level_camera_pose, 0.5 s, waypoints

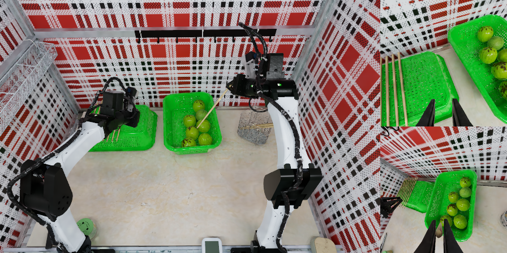R 141 516 619, -54 50 68, 82 48 30, 8. L -238 671 631, 22 61 76, 95 6 -32, 21. Camera 903, -1 77 64, 100 1 0
R535629405446550568582548530008 L440668408522561576595506468021

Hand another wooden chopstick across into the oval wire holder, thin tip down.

R571623404472544585596512525000 L418684421499582557600501501020
